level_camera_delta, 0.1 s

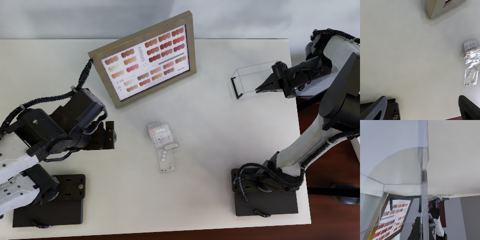R 297 802 272, -72 67 -17, 23 0 -97, 3. L -168 758 115, 20 98 10, 98 -20 3, 94. Camera 867, 7 97 21, 100 -7 0

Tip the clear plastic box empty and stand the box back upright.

R497495501499503501533 L524505493500499502468
